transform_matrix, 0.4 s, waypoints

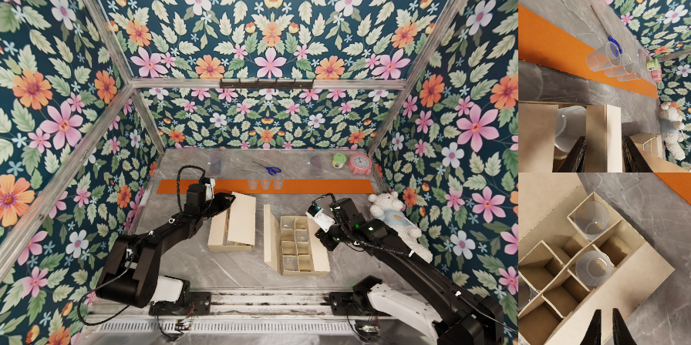R 199 -174 131, 35 35 -87, 70 -71 0, 11. L 350 157 122, 63 -59 -50, -1 -65 76, 35. Camera -125 41 883, 63 0 -78, 0 -100 0
right matrix: 0.622 0.701 0.349 0.199 0.609 -0.713 0.347 -0.174 0.493 -0.004 -0.870 0.131; gripper: 0.011
left matrix: 0.773 -0.008 0.634 0.350 0.477 -0.653 -0.589 0.157 0.419 0.758 -0.501 0.122; gripper: 0.035

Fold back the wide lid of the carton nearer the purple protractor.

right matrix: 0.623 0.700 0.349 0.199 0.609 -0.714 0.346 -0.174 0.492 -0.003 -0.871 0.131
left matrix: 0.780 0.012 0.626 0.347 0.484 -0.646 -0.590 0.158 0.397 0.763 -0.510 0.116; gripper: 0.032
